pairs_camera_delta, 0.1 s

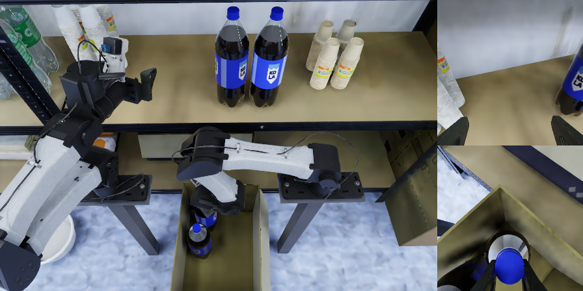R -49 187 1103, -37 4 93, 75 -57 32, 28. L -201 -189 754, 33 -67 66, 94 28 -19, 91. Camera 1331, -1 -54 -84

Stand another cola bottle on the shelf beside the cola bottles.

R: position x=-7 y=-15 z=-20 rotation rx=+0.6 ry=-1.5 rz=+0.9 grip=-28 | L: position x=+0 y=+0 z=+0 rotation rx=+0.0 ry=+0.0 rz=+0.0 grip=+1
